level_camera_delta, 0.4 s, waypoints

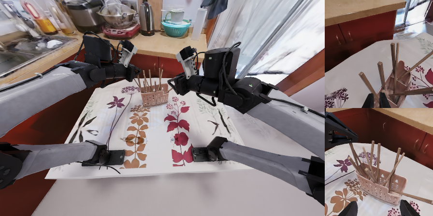R 59 254 336, -60 38 70, 76 0 65, 52. L -115 277 429, 57 43 70, 77 1 -64, 9. Camera 563, 2 82 58, 100 -3 0

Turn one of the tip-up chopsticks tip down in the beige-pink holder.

R500500500500500500501 L502543498500501494491
